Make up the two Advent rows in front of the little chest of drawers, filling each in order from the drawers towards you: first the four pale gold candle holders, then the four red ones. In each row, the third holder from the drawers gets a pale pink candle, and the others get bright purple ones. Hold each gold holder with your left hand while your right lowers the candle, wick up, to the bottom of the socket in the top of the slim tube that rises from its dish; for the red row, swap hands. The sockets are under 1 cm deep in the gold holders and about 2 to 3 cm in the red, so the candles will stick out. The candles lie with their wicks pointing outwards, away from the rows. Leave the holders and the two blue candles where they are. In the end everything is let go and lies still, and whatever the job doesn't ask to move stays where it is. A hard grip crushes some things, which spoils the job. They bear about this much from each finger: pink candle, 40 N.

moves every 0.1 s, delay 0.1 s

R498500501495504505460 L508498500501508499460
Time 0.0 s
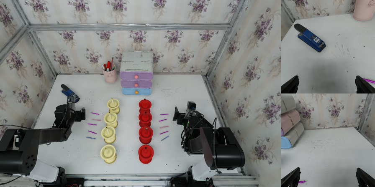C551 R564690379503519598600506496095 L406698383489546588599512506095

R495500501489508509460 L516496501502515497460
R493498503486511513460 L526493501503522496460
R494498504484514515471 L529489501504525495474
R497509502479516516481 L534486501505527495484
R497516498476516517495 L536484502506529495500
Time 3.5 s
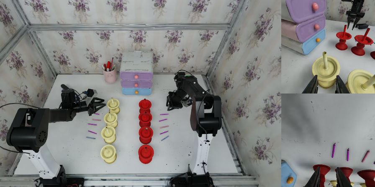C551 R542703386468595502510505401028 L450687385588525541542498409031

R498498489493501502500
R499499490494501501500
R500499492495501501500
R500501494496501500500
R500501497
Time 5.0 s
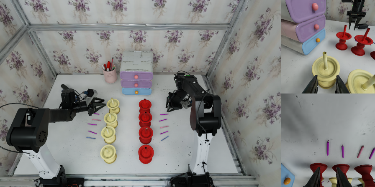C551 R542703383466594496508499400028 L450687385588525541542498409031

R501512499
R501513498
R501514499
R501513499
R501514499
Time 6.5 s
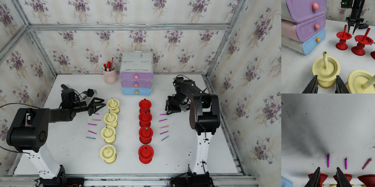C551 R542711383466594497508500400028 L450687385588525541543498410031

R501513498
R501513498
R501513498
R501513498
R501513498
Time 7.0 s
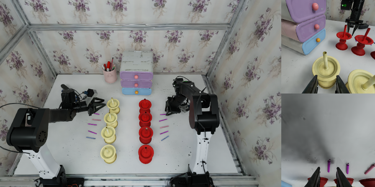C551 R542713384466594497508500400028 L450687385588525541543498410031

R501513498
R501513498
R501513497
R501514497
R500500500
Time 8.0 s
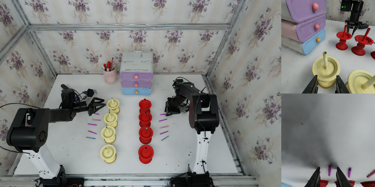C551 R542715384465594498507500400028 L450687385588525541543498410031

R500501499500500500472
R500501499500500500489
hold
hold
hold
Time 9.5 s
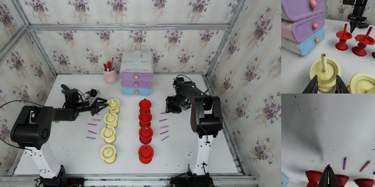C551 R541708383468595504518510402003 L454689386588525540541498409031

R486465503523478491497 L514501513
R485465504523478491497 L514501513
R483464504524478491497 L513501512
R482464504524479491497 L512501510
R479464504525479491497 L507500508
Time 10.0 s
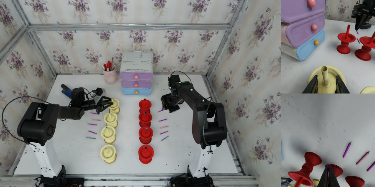C551 R535698381474595518543528414003 L460691390588525540541499409031

R478464505525479492497 L502499506
R476464505525479492497 L499499504
R475464506526480492497 L499499503
R473464506526480492497 L499499503
R472464506526480492497 L498500502
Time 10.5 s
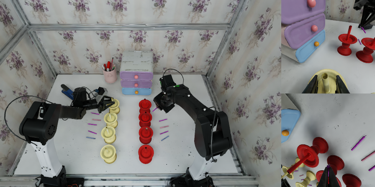C551 R525689379475591532566540436003 L462691391588525540542499409031

R471464507527480492497 L499499502
R470464507527480492497
R469464507527481493497 L500500501500500500476
R468464508528481493497 L500501501500500500476
R467464508528481494497 L500501500500500500489
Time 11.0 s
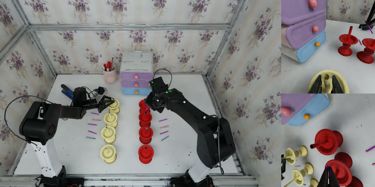C551 R513682378473585546582545465003 L462690392588525541542498409014

R466464508528481494497
R465463508528481495497
R465463508529481495497
R465463508529481495497
R464463509529481496497 L500503499
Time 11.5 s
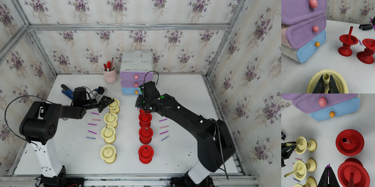C551 R500678377466576556591542497003 L462690392588525541542498409010

R463463510529481496497 L500503499
R463466510529481496497 L500502499
R463470511528480496497 L500503499
R463476511527480496497 L499503499
R463481513527480495497 L499503499
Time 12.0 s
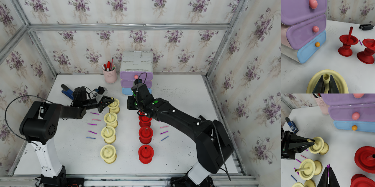C551 R487671378456563564590533530003 L462690392588524541542499409010

R463484511526480496497 L500502499
R470483509521485498497 L500503498
R473482508520485499497 L500502499
R475481508519486500497 L500502499
R475483508519486500497 L500502498
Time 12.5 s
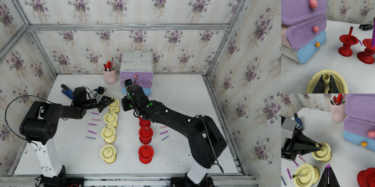C551 R478672382448554567584516552003 L462690392588524541542499409010

R478486505516488501497 L500502498
R481487505514489501497 L500502499
R482486504514489501497 L500502499
R482486505514489502497 L500502499
R483487506514489502497 L500502499
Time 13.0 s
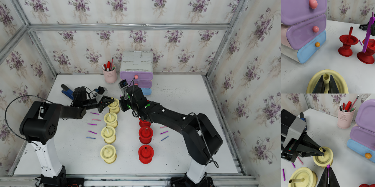C551 R474673383443549566578508562003 L462690392588524541542499409010

R485488507514490501497 L500502499
R487487505512492502497 L500502499
R489485503510494503497 L499502499
R491484503508495504497 L499502499
R493484503507496504497 L500502499
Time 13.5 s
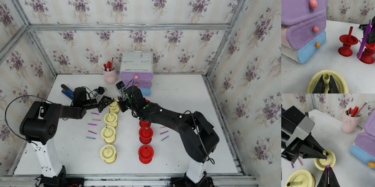C551 R471674384439546564573502568003 L462690392588524541542499409010

R494486503506497503497 L500502499
R494486503506498503497 L500502499
R495488503505499503497 L500502499
R496490503504499503497 L500502499
R498493502503499502497 L500502499
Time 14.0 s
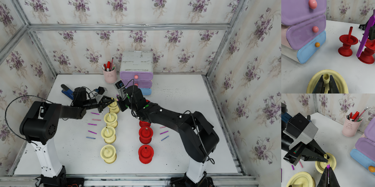C551 R469671384436542565571500570003 L462690392588524541542499409010

R499496501 L499502499
L500502499
L500502499
L500502499
L499502500
L499502500
L500502499
L500502499
L500502499
L500502499
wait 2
R496501502 L500500500
R491501505 L500499500
R486502508
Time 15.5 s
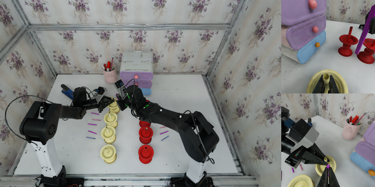C551 R469670385435540565571500571003 L462690392588524541542499409010

R482497510
R486493507
R487492507
R487493505 L500498500
R486495505 L500498500
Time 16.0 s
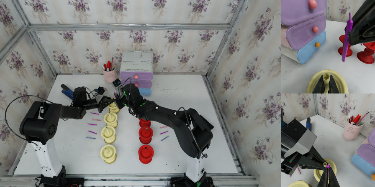C551 R465672388435541565571500571003 L462690392588524541542499409010

R487496503 L500498500
R487497502 L500498501
R487497502
R487498502 L500498500
R489497502 L500498500
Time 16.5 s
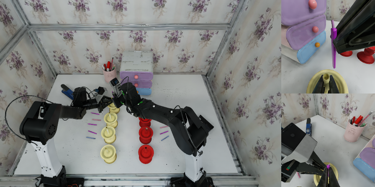C551 R462673390435541564570500571003 L462690392588524541542499409010

R492496501 L500498500
R493493500 L500498500
R494492500 L500498500
R494492500 L499498500
R494492500 L500498500
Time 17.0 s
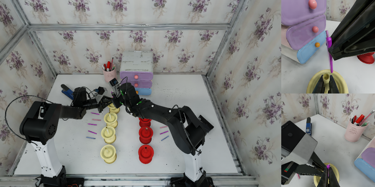C551 R461674391435541564570500571003 L462690392588524541542499409010

R495494500 L500498500
R497498500 L500498500
L500498500
R500502500 L500498500
L500498500
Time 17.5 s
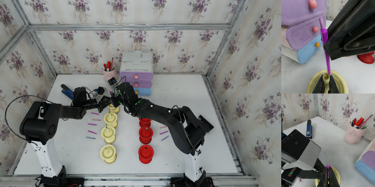C551 R460672391435540565571500571003 L462690392588524541542499409010

L500498500
L500498500
L500498500
R499500500 L500498500
R499501500 L500498500
L500498500
L500498500
R499503500 L500498500
R499504501500500499497 L500498500
R499505501 L500498500
R499505501 L500498500
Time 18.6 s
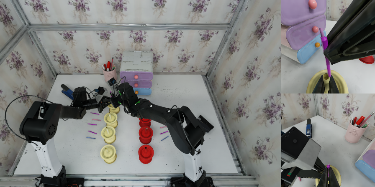C551 R460673391436541565571500571003 L462690392588524541542499409010

R499504501 L499498500
R500504501500500499497 L500498500
R500505501 L500498500
R499507501 L500498500
R500508500499500499497 L500498500
R500509500 L500498500
R500511500 L500498500
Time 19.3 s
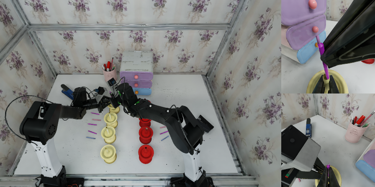C551 R459674391436541565571500570003 L462690392588524541542499409010

R500512500498500498497 L500498500
R500514500498500497497 L500498500
R501515500497500497497
R501517499497500497497 L500498500
R501518499497500497497 L500498500
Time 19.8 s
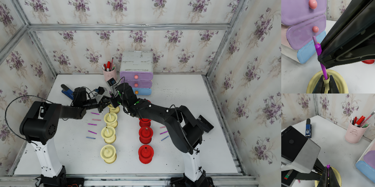C551 R459674392436540565571500570003 L462690392588524541543499409010

R500500500500500500497 L500498500
L500498500
L500498500
L500498500
R500502500 L500498500
R500504500 L500498500
R500505500 L500498500
R499507500499500499497 L500498500
R499508500 L500498500
R499509500 L500498500
R499510500 L500498500
R499508500499500499497 L500498500
R499508500 L500498500
R499509500 L501498500
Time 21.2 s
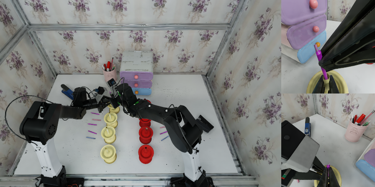C551 R459676392437542565572499570003 L462690392588524541543498410010

R499510500498499499497 L501498499
R499512500 L501498500
R499512500 L500498500
R500512500 L500498500
R500512500 L500498500
R500512500 L500498499
R500512500 L501498499
R500512500 L501498499
R500500500500500500497 L501498499
L501497499
L501497499
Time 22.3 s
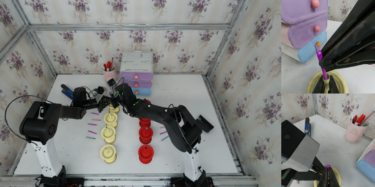C551 R459676392437541565572499570003 L462690392588524542544498410010

L501497499
R501500499502500502497 L501497499
R502501498504500505497 L501497499
R501501498504500504497 L501497499
R502500498503500503497 L501498499
R502501498501500502520 L502497499
R501501498501500501520 L502497498
R502501498501500501515 L502497499
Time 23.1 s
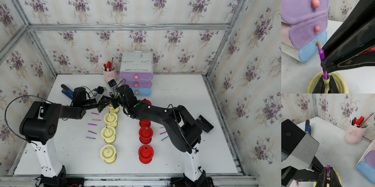C551 R459676392436538567572500570014 L461690392587524542544498410010

R502500498 L501498499
R501498499 L501498499
R500495499 L501498499
R503492496 L501495499
R507492493 L501493500
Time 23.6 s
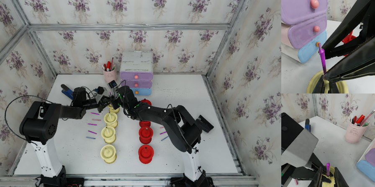C551 R459677392436537567572500570021 L461690392588524541543498410010

R514488486 L501490500501501500521
R519478481 L501488500500501500521
R520467482497505505506 L498482500502501500513
R520464486492510507506 L496471502507501499500
R522473489486515506500 L490467501509501498500
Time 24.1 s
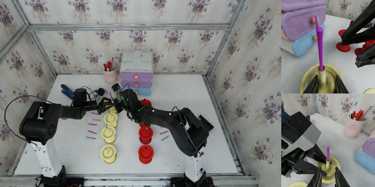C551 R464676386436539566573502569025 L461694390587530539543491410029

R528487490481518504500 L485465499510501498500
R533495491479519503500 L480465497511501497500
R536496493478520504500 L479465496512502497500
R538494494479520505500 L483467496512503497500
R540493495480521505500 L487469496512504497500
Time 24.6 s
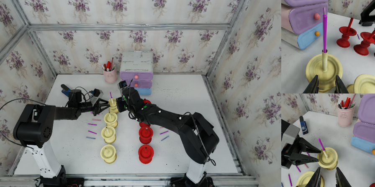C551 R473675381447552567584522550026 L453694387586532540545489412029

R542494497480521505500 L486470489513505497500
R544494498480522505500 L484470482513505497500
R545495498480522505500 L486471472513505497500
R544496496480521504500 L491471467514506497500
R533494497486516503500 L497472477514506497500
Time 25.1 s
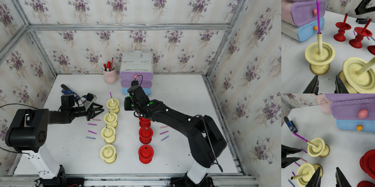C551 R487678380459566563591536521026 L447695376586532539544488411029

R533495496486515503500 L501474477514506497500
R534497494485515504500 L503476474514505497500
R529494495488512503500 L503475480513504497500
R531493495487513504500 L510472487515504497500
R532494494485514505500 L516472494516504497500
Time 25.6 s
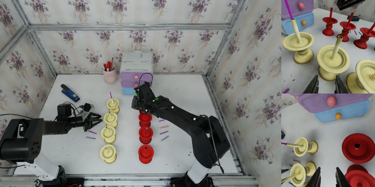C551 R496681379468575558592540499026 L447697364588532536542487410029

R537497494482517506500 L515474497515504498500
R541500493481518506500 L510472504514502498500
R539502491480518506500 L503470513515500498500
R538505489479517506500 L500471514514500498500
R536506489479517506500 L501472512513500498500
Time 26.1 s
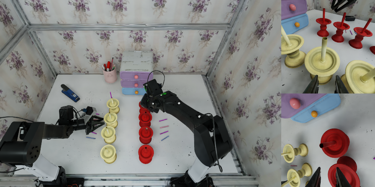C551 R510685379474584547586543471026 L451697360589530534539489409029

R536509489478517505500 L501473512513501498500
R534514488477517505500 L501475511512501498500
R533517488475517505500 L501480509510501498500
R532519487475517505500 L501486506507501499500
R531518487475517505500 L501491503504501499500
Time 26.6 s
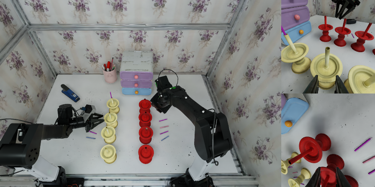C551 R524691379477592531571538441026 L451691363589526537539497408029

R528518486476517505500 L501495501
R526518486476517505500 L500498500
R524518486475517505500
R522517486476516505500
R515510487481512504500
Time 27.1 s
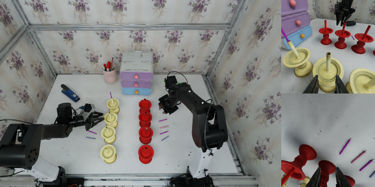C551 R534699378476596514555526421026 L451689363590524537538499408029

R512509485482511504500
R509507486483510504500
R509508488483510504500
R509506488485509503500
R507504487486508502500
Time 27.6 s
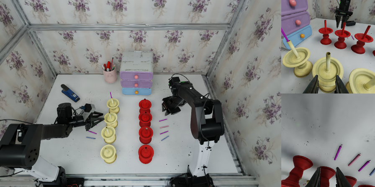C551 R537704378473596503543515411026 L451690363590525537538498408029

R505503487487507502500
R504503488487507503500
R505505488486508503500
R505505487485508503500
R505502487487507502500
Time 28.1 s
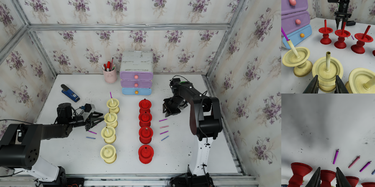C551 R538708377470595497536508407026 L451690363590525537539498408029

R504498487489504501500
R504495487491503501500
R503495488492502501500
R503496488493502501500
R504496488493501500500
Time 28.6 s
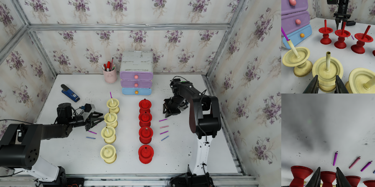C551 R538709377469595494532505405026 L451690363590525537539498408029

R504497489493501500500
R503498490494501500500
R501499491495500500500
R500500493497500500500
R500500496
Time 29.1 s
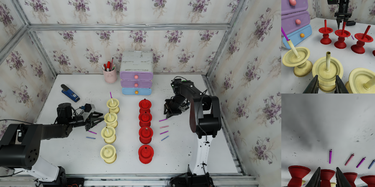C551 R539708375468594490531500405026 L451690363590525537539498408029

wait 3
R500503499
R499506499
R499508498
R499511499
R499511499501501501500
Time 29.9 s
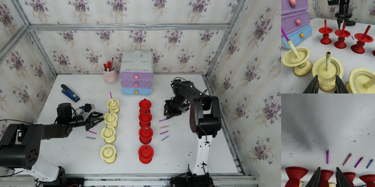C551 R540709373468594488531498405026 L451690363590525537539498408029

R499512500
R499512501
R499512502
R499511503
R500512502
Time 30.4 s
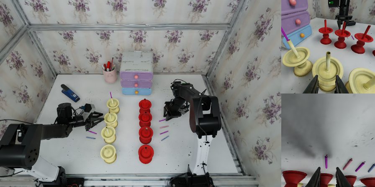C551 R539712373467594489530499405026 L451690363590525537539498408029

R500511502
R500512501
R500512501
R500512501
R500512501
